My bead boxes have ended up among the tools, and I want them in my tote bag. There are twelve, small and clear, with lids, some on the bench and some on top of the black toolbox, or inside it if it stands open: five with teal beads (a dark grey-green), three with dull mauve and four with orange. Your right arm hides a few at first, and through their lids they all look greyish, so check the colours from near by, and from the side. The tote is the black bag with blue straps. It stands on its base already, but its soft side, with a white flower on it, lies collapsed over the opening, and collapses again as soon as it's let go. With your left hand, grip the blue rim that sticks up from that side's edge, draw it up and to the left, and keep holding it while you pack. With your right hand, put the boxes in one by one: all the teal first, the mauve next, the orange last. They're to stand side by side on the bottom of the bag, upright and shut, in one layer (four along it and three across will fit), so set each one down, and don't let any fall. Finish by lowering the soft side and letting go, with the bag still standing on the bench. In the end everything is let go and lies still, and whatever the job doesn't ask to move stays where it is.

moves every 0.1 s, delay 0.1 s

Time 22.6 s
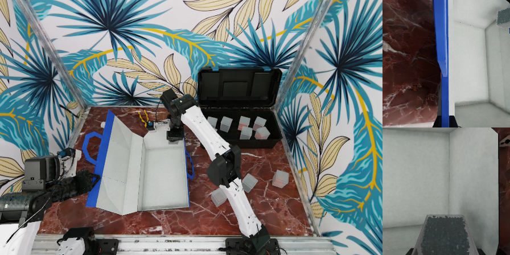C551 R478681381475595518493480598050 L420662324534573560588453507005

R506520499494500495490
R510528495491500493490
R510532495491500492490
R508534496491500493490
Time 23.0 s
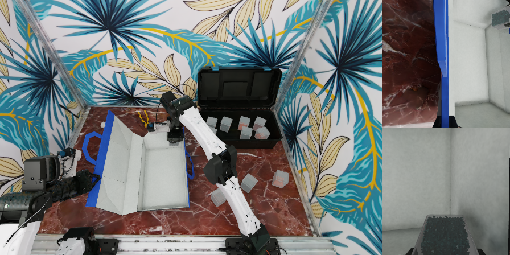C551 R478688382479597513493485599050 L420662324534573560588453507005

R506534495492499493490
R505532495492499493490
R504529495493499494490
R504527494493499494490
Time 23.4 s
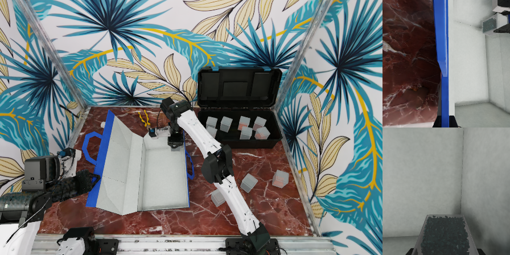C551 R479699383484598506493492599050 L420662324534573560588453507005

R506521492494499494490
R506514493495499495490
R506507494497499496490
R505504494497499497490
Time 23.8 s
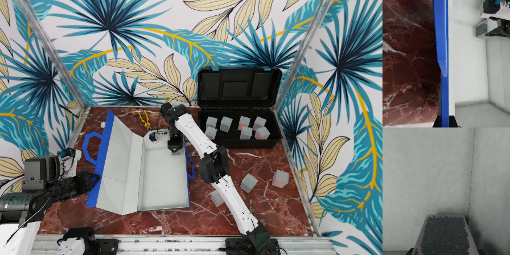C551 R479707383487599502493497600050 L420662324534573560588453507005

R506502494498499497490
R506502494498499497490
R505501494498499497508
R506500493498499497500
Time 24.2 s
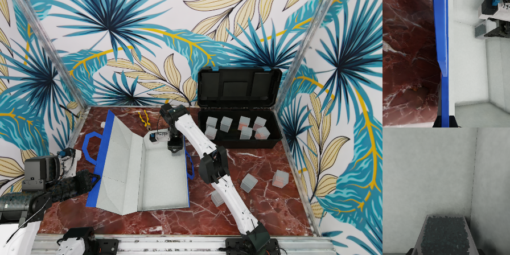C551 R479708382488599501492498600050 L420662324534573560588453507005

R506498494498499497500
R506498494498500497500
R505498495
R505498496499500498514
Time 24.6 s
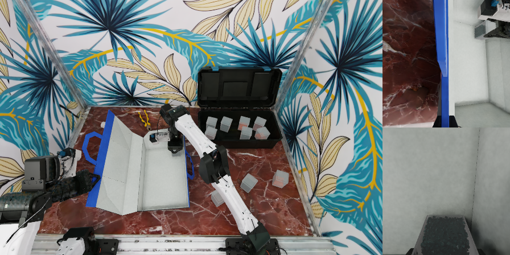C551 R479708382488599501492498600050 L420662324534573560588453507005

R504498496499500498511
R503498497500500499506
R501496499
R499493501
